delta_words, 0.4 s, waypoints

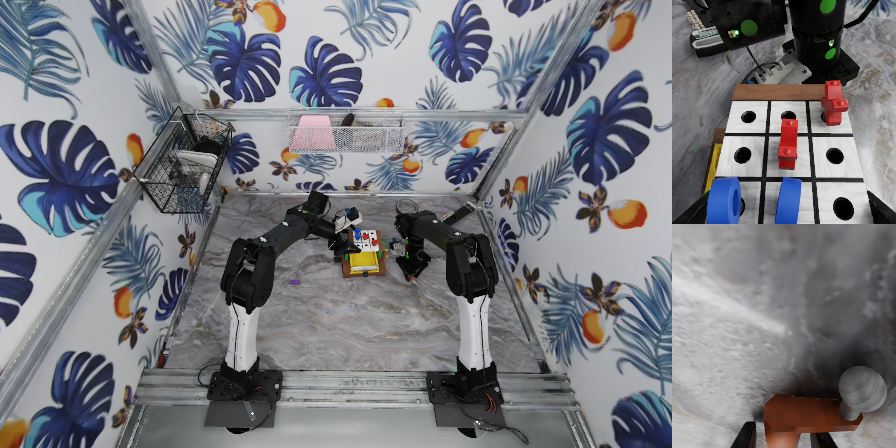R 271 889 484, 10 96 -25, 88 3 47, 32. L 67 756 542, 86 51 -1, 5 -10 -99, 79. Camera 907, 0 78 63, 100 0 0

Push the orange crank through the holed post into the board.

R open 1 L left 1 up 20 away 10 tipaway 6 ccw 2 close 13
